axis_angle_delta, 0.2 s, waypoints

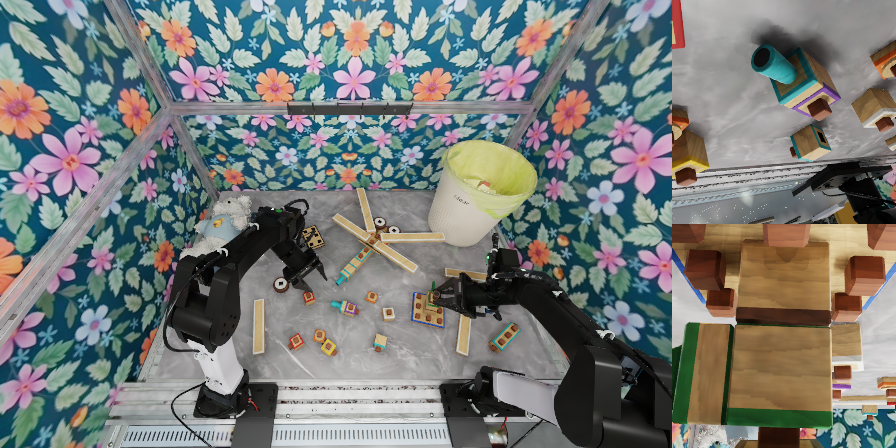R 231 -228 114, 22 69 -70, -97 25 -5, 30. L 267 113 132, -30 -53 -79, 54 -78 32, 50. Camera -46 62 799, 62 0 -78, 0 -100 0

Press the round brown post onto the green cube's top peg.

right position: 0.1 0.0 0.2; rotation: 0.72 -0.69 -0.07 1.0; gripper: 0.0
left position: 0.0 0.0 0.0; gripper: 5.1
